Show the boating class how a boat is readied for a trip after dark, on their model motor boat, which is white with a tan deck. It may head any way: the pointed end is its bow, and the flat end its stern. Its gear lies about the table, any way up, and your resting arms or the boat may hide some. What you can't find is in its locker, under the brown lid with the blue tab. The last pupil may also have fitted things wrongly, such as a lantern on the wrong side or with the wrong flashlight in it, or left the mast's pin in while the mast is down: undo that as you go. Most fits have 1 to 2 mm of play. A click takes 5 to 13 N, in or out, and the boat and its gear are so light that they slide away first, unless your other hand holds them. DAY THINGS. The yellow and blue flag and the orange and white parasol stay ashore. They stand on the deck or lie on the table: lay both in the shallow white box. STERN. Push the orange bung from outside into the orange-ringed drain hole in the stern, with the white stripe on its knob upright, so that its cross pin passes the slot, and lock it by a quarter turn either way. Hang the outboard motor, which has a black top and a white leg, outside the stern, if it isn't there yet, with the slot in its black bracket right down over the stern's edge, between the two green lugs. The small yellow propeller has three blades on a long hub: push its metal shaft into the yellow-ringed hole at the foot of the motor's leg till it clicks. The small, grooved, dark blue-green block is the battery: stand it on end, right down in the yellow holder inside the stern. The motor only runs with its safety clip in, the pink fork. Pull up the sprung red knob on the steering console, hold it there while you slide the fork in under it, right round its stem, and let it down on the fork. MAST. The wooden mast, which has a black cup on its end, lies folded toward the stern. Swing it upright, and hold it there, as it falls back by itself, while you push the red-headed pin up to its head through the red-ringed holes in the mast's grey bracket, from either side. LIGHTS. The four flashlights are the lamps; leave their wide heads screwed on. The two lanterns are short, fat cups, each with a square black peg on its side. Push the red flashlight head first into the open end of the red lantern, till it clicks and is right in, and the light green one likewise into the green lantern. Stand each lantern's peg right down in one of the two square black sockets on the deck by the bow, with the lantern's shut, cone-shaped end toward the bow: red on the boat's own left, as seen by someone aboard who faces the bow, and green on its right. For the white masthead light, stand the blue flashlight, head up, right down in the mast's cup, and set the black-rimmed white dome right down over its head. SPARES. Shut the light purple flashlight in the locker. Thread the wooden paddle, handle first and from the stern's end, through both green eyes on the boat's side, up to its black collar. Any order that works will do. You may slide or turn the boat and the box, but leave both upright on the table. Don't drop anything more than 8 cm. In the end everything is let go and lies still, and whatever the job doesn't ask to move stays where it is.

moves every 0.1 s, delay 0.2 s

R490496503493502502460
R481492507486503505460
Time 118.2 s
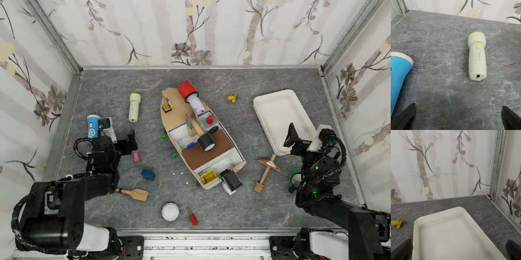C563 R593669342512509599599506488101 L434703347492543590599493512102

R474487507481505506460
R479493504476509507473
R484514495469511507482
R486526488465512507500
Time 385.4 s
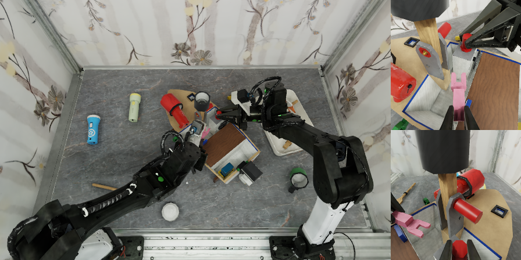C563 R519669349403523510511501599017 L510680327540547579589501454014

R500497500 L521498513500491500490
R500496499 L519500513499491501490
R500496499 L512502512499490502490
R500495499 L507504510499491503490
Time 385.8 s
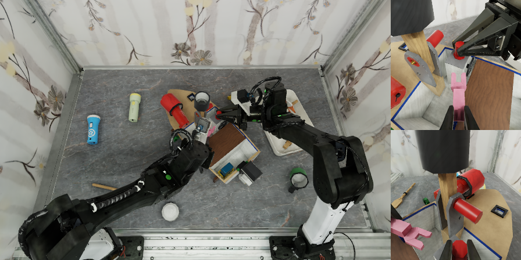C563 R519669349403523511511501599017 L516679329539546580590500456014

R501495499 L505505508499492503490
R501494499 L505506507499493503490
R500494499 L504506507499493503490
R500491499 L502506506499495503490
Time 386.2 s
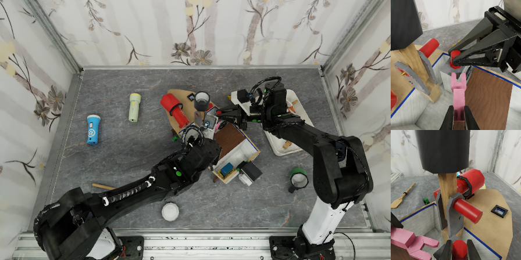C563 R519669349403523511511501599017 L519678331535546582592499462014

R500488499 L499506504499496503490
R500488499 L498506503499496503490
R500488499 L498506503499497503490
R501488499 L499506503499497503490
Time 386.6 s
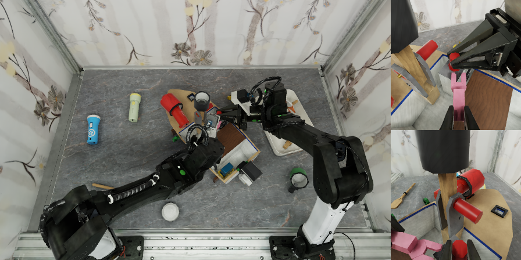C563 R519669349403523511511501599017 L521678332533546583593499464014

R500488499 L499505502499498503490
R500488499 L500504501
R500489499
R500492499
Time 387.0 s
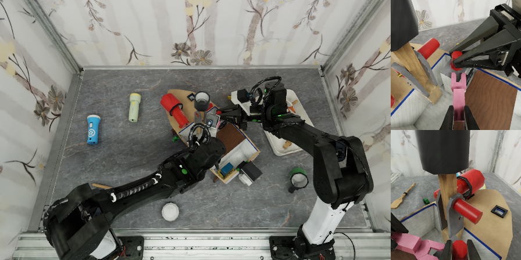C563 R519669349403523511511501599017 L520679333530547583594501466014

R501495500
R501498500
hold
hold
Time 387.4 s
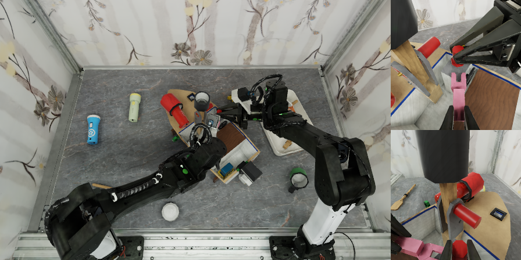C563 R519667349403523511511501599017 L520680333529547583594502467014

L499500502499501500490
L497500503
L497500503
hold
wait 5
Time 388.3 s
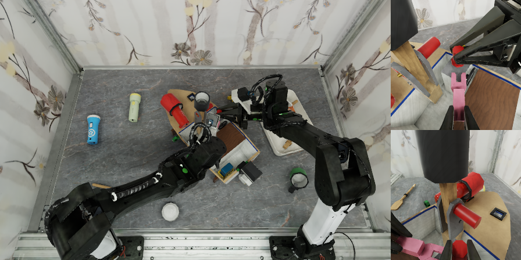C563 R519667349403523511512501599017 L520680333529548583594501466014

hold
hold
hold
hold
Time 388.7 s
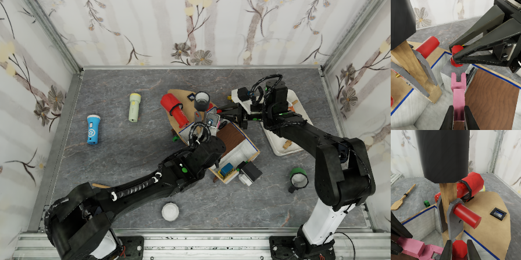C563 R518667349403523511512501599017 L520680333530548582594501465014

hold
L498499501
L498499501
hold
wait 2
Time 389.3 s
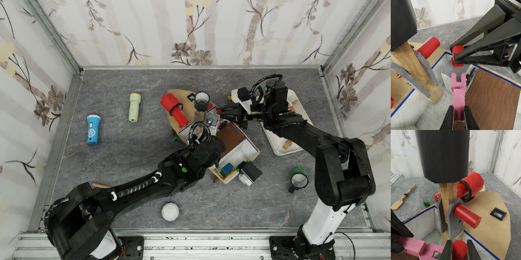C563 R518667349403523511512501599017 L520680333530548582594501465014

hold
L501499500
L501499502
L502499503
L503500505
L504499506500499500490
L505499507
L506500509
L505503509
